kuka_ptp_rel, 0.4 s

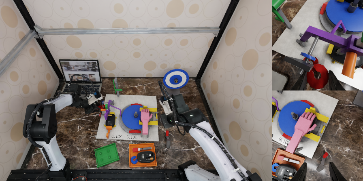R joints 22 61 61 -59 1 -1, 242 -211 201, 46 19 -87, 37 -93 0, 42. L joints 0 109 72 -35 41 63, 397 189 78, 22 -66 -72, -94 -33 2, 40. Camera -135 -54 879, 65 0 -76, -1 -100 0

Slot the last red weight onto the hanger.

L: PTP_REL {A1 -0.58, A2 1.75, A3 2.38, A4 -0.16, A5 0.27, A6 0.14}
L: GRIP(34.7)
